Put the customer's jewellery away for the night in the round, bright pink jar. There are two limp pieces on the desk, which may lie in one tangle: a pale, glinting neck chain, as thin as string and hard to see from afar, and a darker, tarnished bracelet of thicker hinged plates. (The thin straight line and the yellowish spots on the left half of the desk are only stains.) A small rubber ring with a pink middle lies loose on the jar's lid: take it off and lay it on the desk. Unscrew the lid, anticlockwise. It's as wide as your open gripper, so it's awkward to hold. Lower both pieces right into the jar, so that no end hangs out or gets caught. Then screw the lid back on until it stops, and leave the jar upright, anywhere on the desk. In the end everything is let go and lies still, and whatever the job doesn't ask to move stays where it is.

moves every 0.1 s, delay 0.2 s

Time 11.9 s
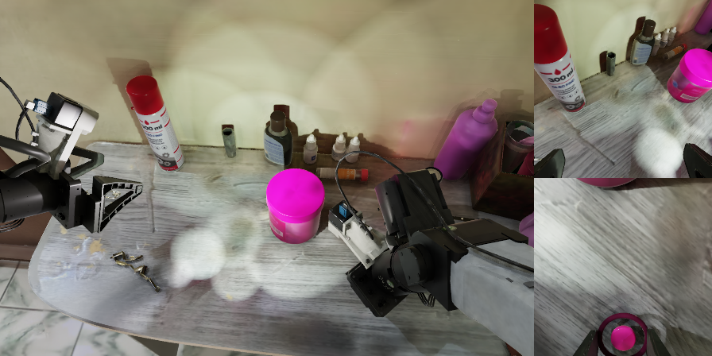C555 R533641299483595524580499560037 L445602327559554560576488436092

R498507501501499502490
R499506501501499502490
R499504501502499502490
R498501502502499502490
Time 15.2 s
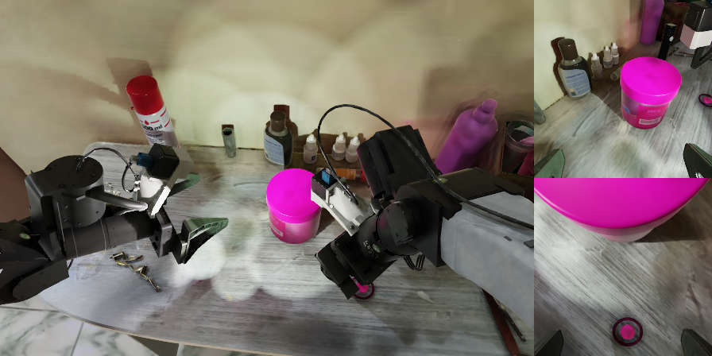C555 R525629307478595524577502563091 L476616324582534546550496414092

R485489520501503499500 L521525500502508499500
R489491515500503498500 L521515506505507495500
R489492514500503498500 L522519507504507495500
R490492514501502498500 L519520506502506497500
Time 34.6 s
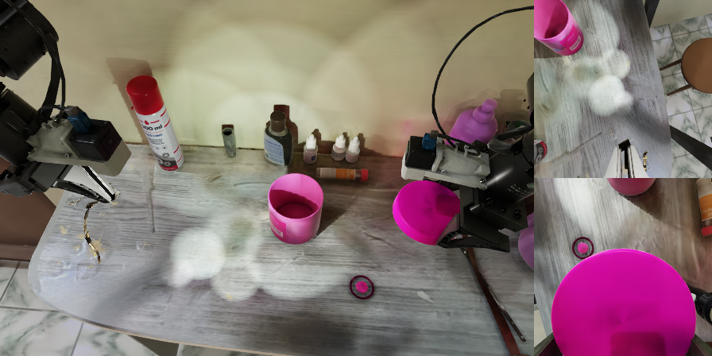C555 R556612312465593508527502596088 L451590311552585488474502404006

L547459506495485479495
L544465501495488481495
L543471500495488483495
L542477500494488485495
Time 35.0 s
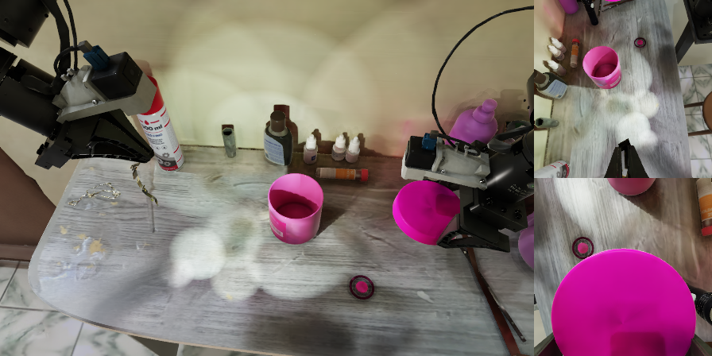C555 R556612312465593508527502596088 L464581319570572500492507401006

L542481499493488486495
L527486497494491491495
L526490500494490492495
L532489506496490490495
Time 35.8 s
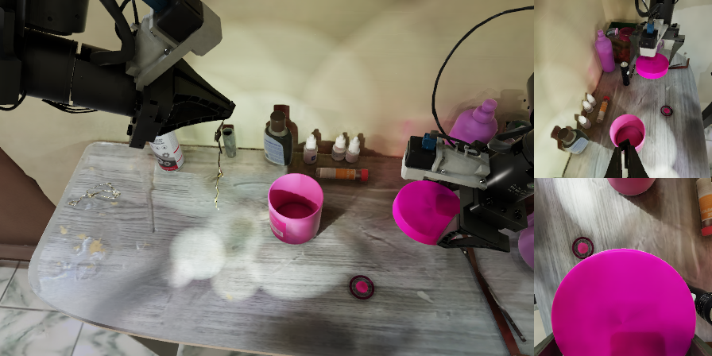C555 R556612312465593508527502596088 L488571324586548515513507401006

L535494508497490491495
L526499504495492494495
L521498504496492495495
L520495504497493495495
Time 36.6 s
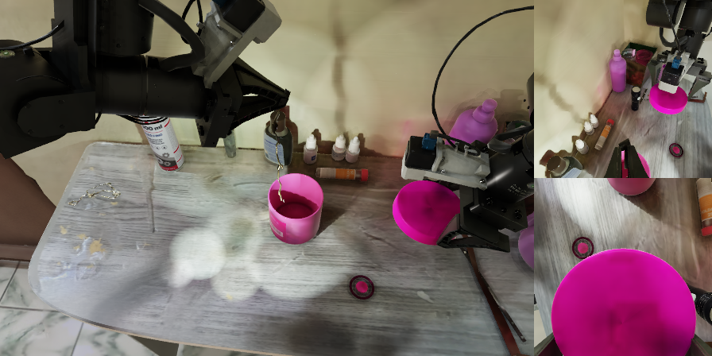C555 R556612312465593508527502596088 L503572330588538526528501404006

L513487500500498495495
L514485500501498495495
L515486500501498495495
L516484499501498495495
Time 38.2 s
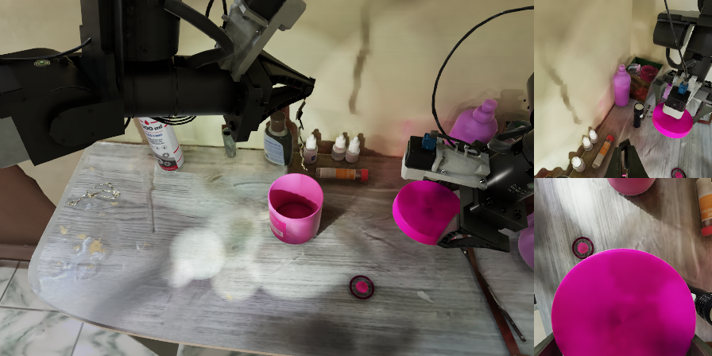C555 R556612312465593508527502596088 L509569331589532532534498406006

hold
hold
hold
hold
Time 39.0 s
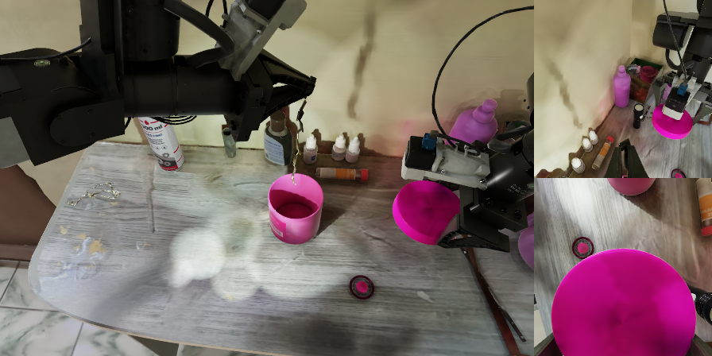C555 R556612312465593508527502596088 L509569331589532532534498406006

hold
hold
hold
hold
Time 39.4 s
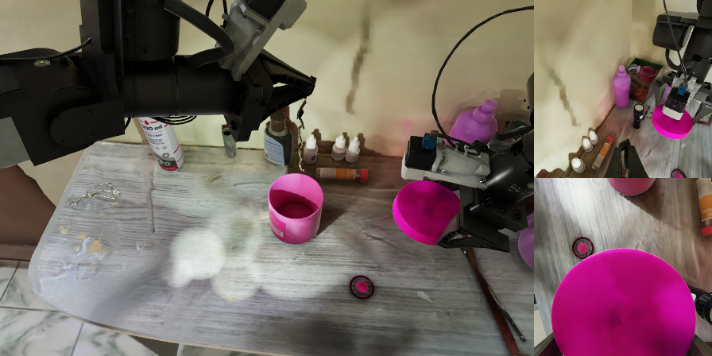C555 R556612312465593508527502596088 L509569331589532532534498406006

hold
hold
hold
hold
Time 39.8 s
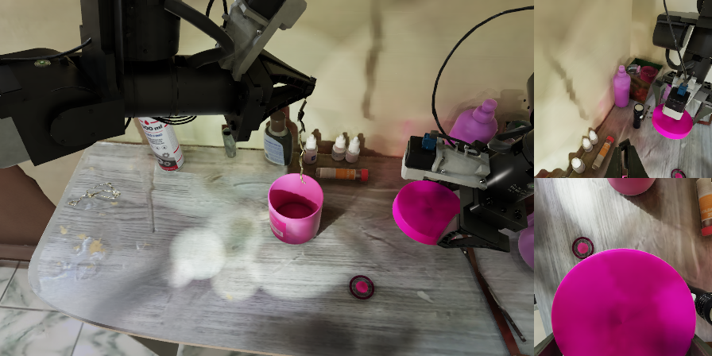C555 R556612312465593508527502596088 L509569331589532532534498406006

hold
hold
hold
hold
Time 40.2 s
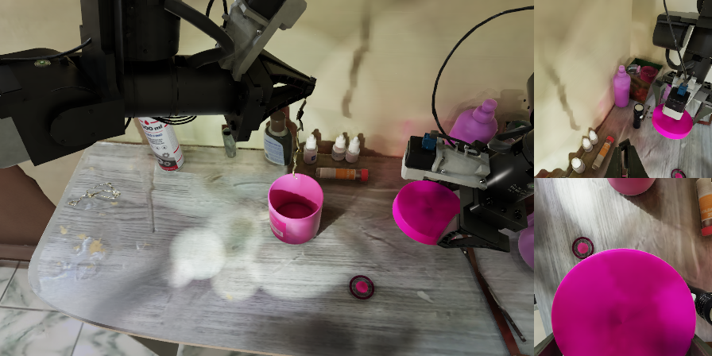C555 R556612312465593508527502596088 L509569331589532532534498406006

hold
hold
hold
hold
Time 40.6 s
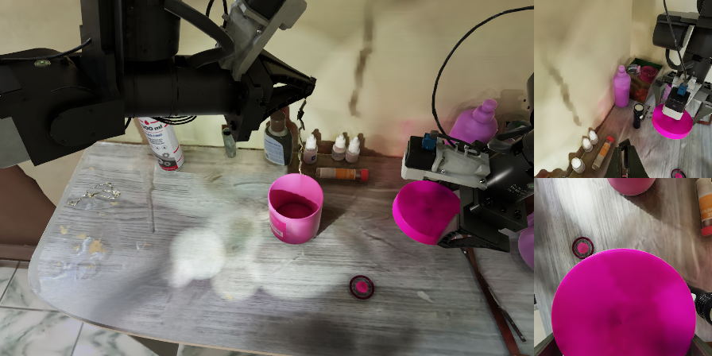C555 R556612312465593508527502596088 L509569331589532532534498406006

hold
hold
hold
hold
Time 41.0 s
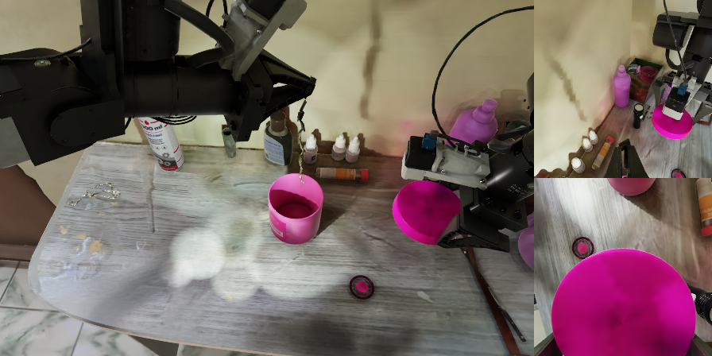C555 R556612312465593508527502596088 L509569331589532532534498406006

hold
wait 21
L500509500
L499517500500501501495
L498535499
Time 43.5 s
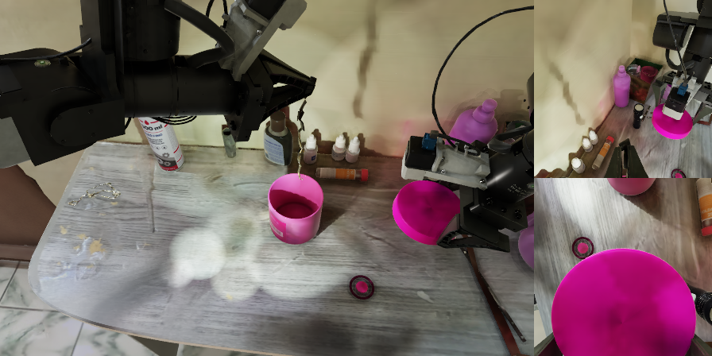C555 R556612312465593508527502596088 L509568331590531532534498406006

L497552498498501504495
L496549498498500505495
L497551498496500509495
L498550499495500511495
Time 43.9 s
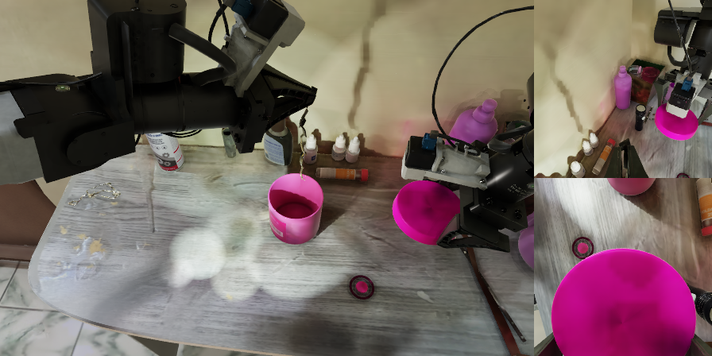C555 R556612312465593508527502596088 L510575331590529532534500406006

L498541498496500510495
L498547498494501514495
L497551498493501518495
L499553499493500521495
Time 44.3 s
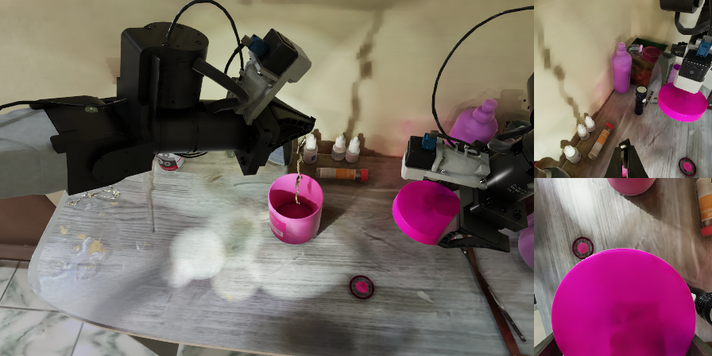C555 R556612312465593508527502596088 L510587331587538531534499406006

L503544501495500520495
L505536503497501518495
L504531504497501516495
L502524504498500512495
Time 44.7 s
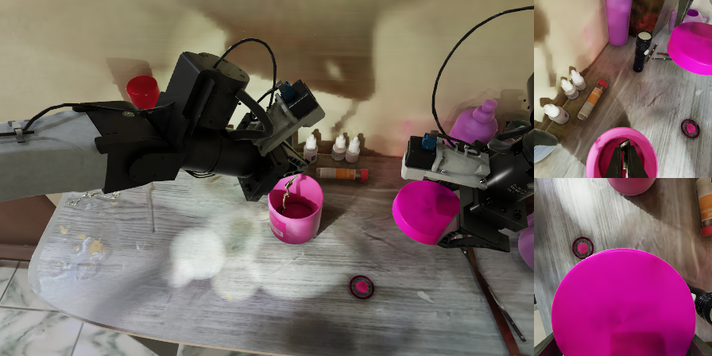C555 R556612312465593508527502596088 L509606330575561525534496406006

L501520503499500510495
L501517502499500509495
L500517501498501509495
L500517501498500508495
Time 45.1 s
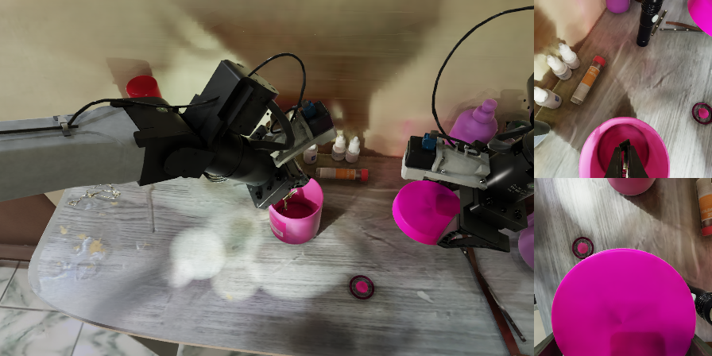C555 R556612312465593508527502596088 L510615331565573522534498406006

L500512501499500506495
L500508501499500505495
L500507501499501504495
L500508501499501504495
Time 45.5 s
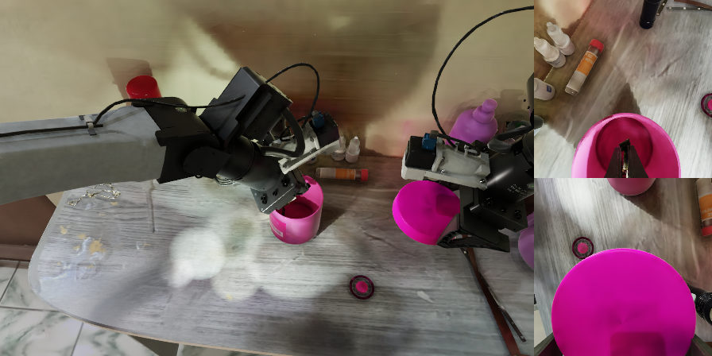C555 R556612312465593508527502596088 L510621331559579520534498406006

L499510500499501505495
L499511499499500505495
L500508499499500504495
L500505499499500503495
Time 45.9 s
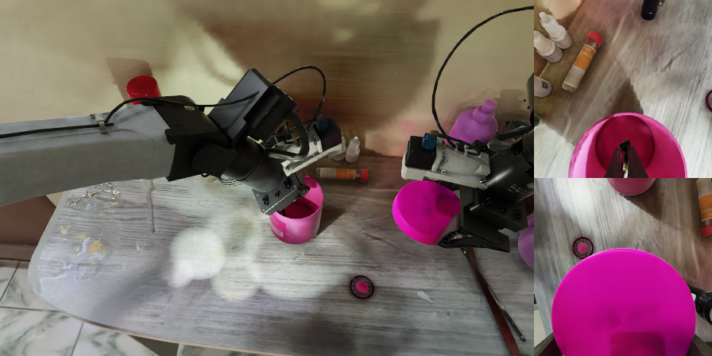C555 R556612312465593508527502596088 L510623331555581519534498406006

L500502500
hold
hold
hold
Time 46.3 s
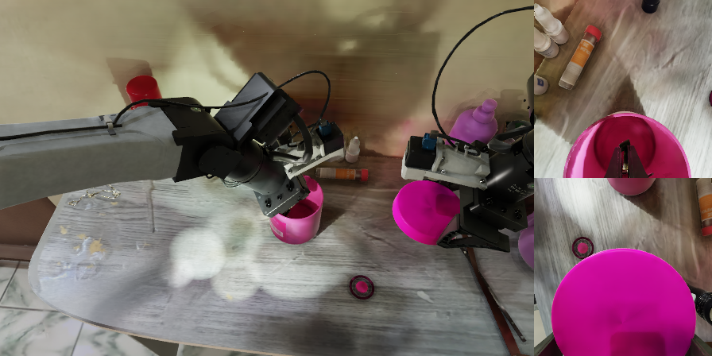C555 R556612312465593508527502596088 L510625331554582518534499406006

hold
hold
hold
hold
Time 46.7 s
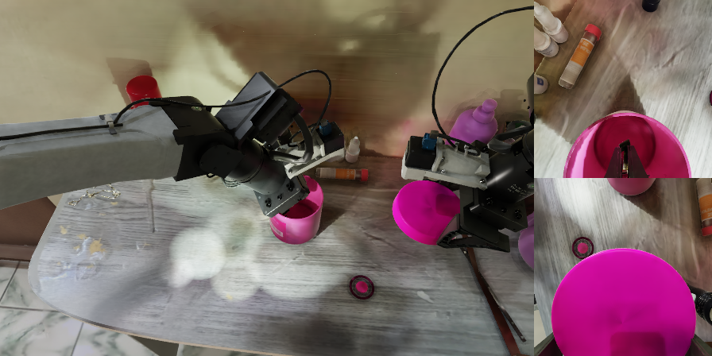C555 R556612312465593508527502596088 L510625331553583518534499406006

hold
hold
hold
hold
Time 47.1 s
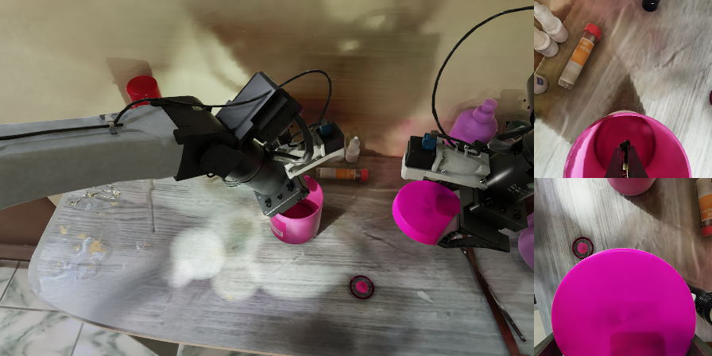C555 R556612312465593508527502596088 L510625331553583518534499406006

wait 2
L500500500500500500514
L500500500500500500511
L500500500500500500508
hold
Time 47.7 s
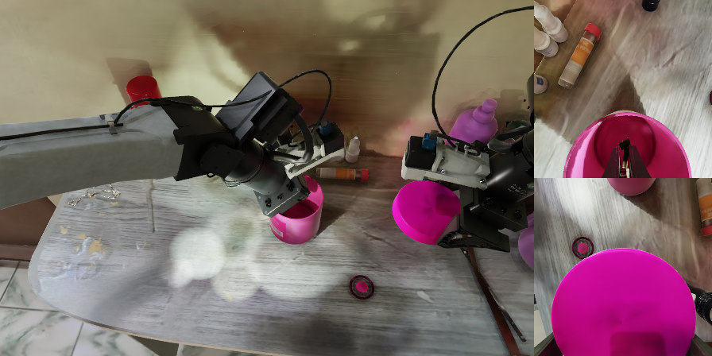C555 R556612312465593508527502596088 L510625331553583518534499406013

hold
hold
hold
hold
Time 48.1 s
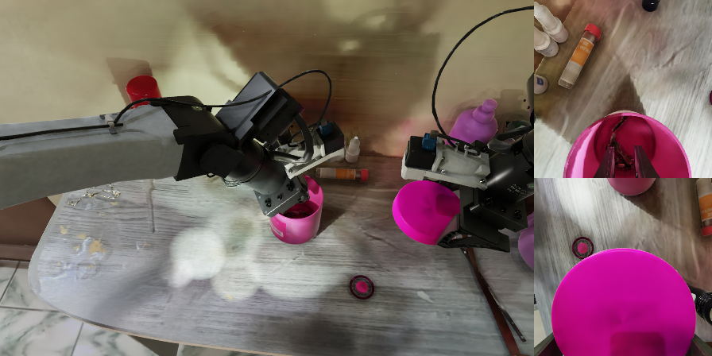C555 R556612312465593508527502596088 L510625331553583518534499406017

L499484500
L499467500
L492455502501502500500
L484450504502505500500
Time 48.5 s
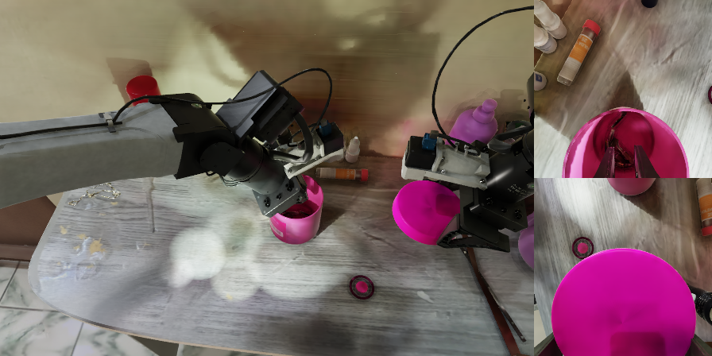C555 R556612312465593508527502596088 L509624330551584517534498406017

L471460505502507502500
L463462507503509501500
L471465509504507498500
L469468508504508498500
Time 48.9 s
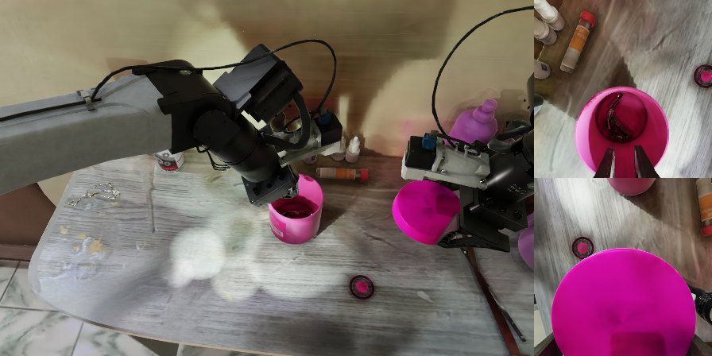C555 R556612312465593508527502596088 L503617329544589512529498404017

L464474503502509501500
L469479502501508500500
L466483504502508500500
L461488501501509502500
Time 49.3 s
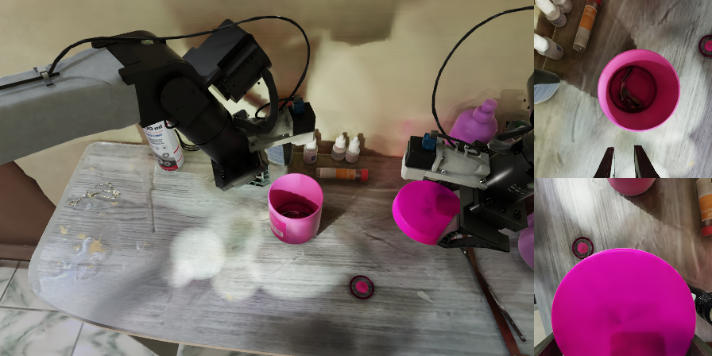C555 R556612312465593508527502596088 L493613331541591510522500403017

L455492499500509503500
L453495501501510503500
L452497501501511504500
L452498500500511504500
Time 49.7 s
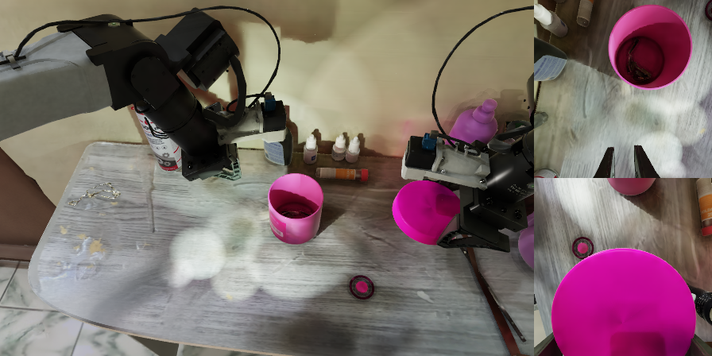C555 R556612312465593508527502596088 L482612334536593507515502401017

L467496499500508502500
L466496498501508502500
L462498497500509502500
L452500498500510504500
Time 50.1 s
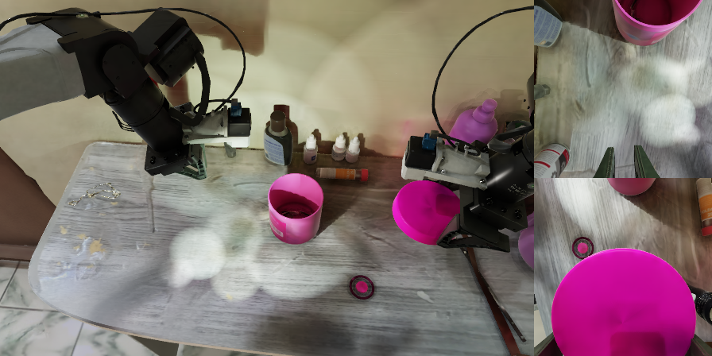C555 R556612312465593508527502596088 L470615335530595503506502400017

L464497500501507502500
L465497499501508503500
L461499498501509504500
L451501499501509506500
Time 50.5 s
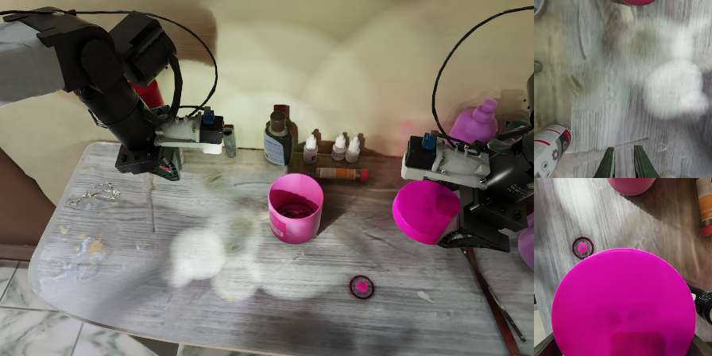C555 R556612312465593508527502596088 L459617337525597500498500400017

L462499499502506504500
L463500500502507504500
L461503500502508504500
L453506502501508505500
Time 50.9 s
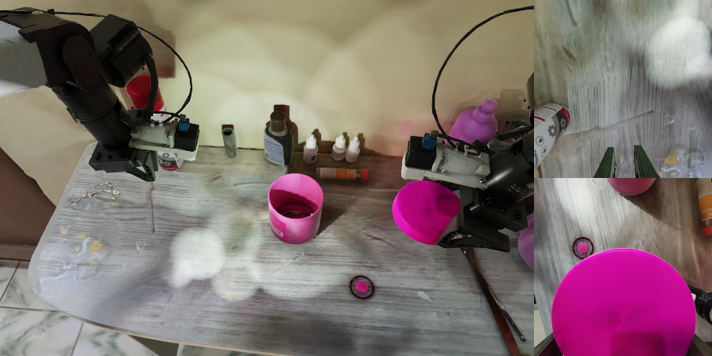C555 R556612312465593508527502596088 L449619338519598498490500400017

L452511505501507505500
L456514508501507504500
L459518508501506504500
L471515505500505502500
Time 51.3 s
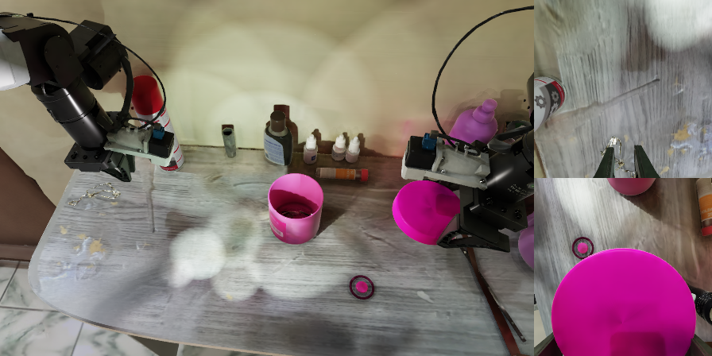C555 R556612312465593508527502596088 L436623341513599497484499401017

L474518502498504502500
L477520502498503502500
L476523502497502502500
L477521500497501502500
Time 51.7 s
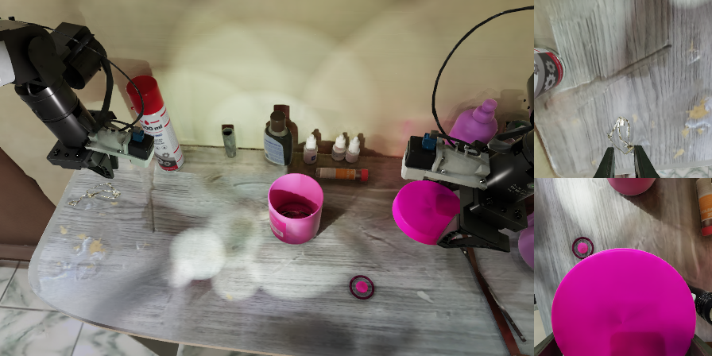C555 R556612312465593508527502596088 L428625345511599499478501402017

L480518499497501502500
L484515497497501501500
L486514497497500501500
L487513496
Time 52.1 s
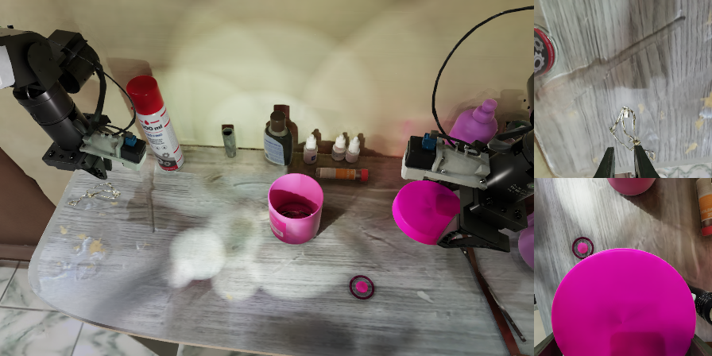C555 R556612312465593508527502596088 L423629347509600499476501403017

L486514496
L486513497497499501500
L486514496497500501500
L489512495
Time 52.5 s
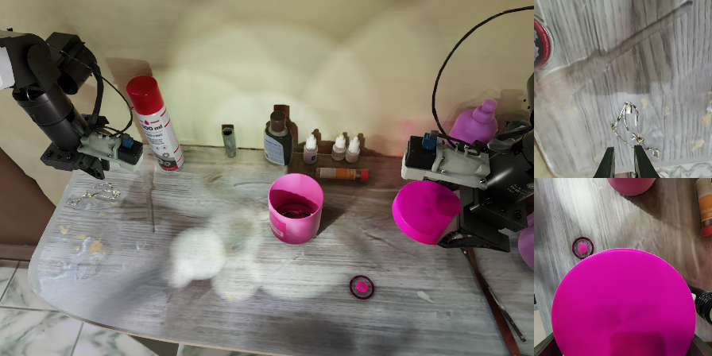C555 R556612312465593508527502596088 L421631348508600499475501403017

L491509495
L492509493497498500500
L492508493497498500500
L492508493497498500500
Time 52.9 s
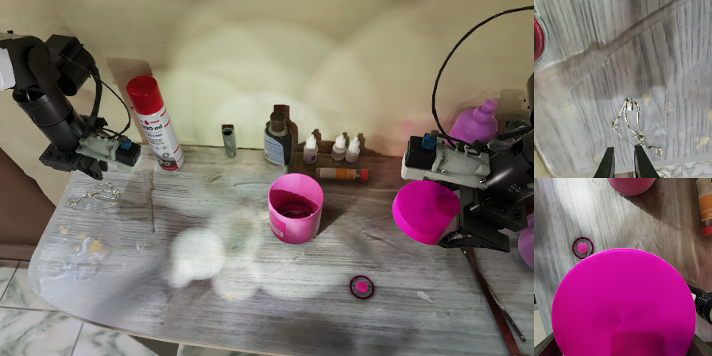C555 R556612312465593508527502596088 L420632349507600498474500404017

L492508493497498500500
L494507495
L498504497
L500502498
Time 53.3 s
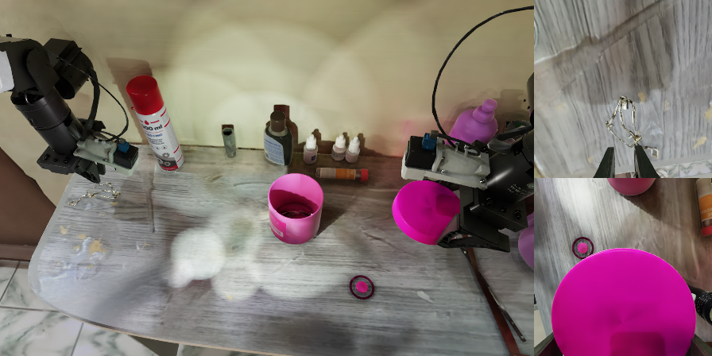C555 R556612312465593508527502596088 L418634348507600497475499403017

hold
hold
hold
hold
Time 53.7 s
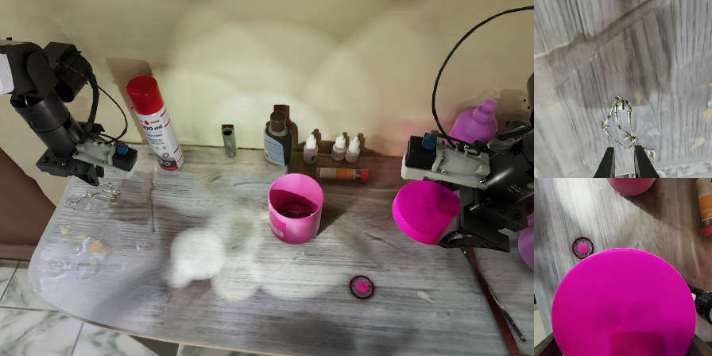C555 R556612312465593508527502596088 L418635347507600496475498403017

L500508497501498500500
L499515494501497501500
L498514490500497502500
L499510494501497502500
L500507499502498501500
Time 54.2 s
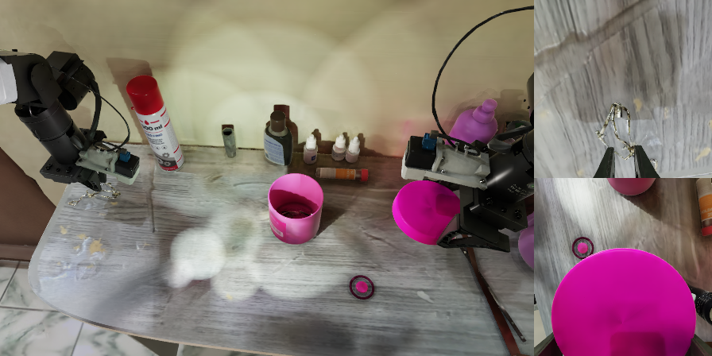C555 R556612312465593508527502596088 L418639346507600496476498403017

L501505500
hold
L501502500
L501504500
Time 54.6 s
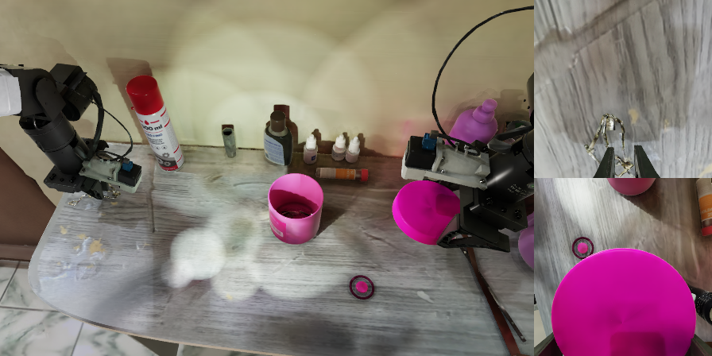C555 R556612312465593508527502596088 L417643345507600497477498403017

L501506500
L500508499
L500507499
L500505498
